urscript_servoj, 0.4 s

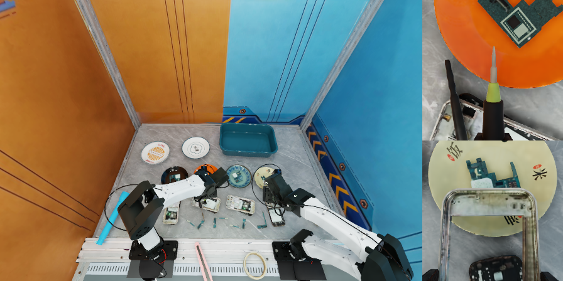R joints 32 59 33 -38 21 31, 229 -233 81, 54 -9 -84, -9 -99 5, 69. L joints -51 95 61 -48 -17 -55, 238 96 57, 33 9 -94, 12 -99 -6, 13. Camera -125 64 874, 65 0 -76, 1 -100 0
servoj([0.5531, 1.0278, 0.5759, -0.6606, 0.3641, 0.5498]) # right
rq_move(65) # right
servoj([-0.8823, 1.6549, 1.0580, -0.8312, -0.3020, -0.9641]) # left
rq_move(219) # left

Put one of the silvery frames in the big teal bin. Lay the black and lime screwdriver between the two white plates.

servoj([0.5072, 1.2627, 0.7912, -0.5715, 0.3189, 0.4874]) # right
rq_move(85) # right
servoj([-0.7299, 1.6374, 1.0744, -0.7698, -0.2667, -0.8031]) # left
rq_move(237) # left
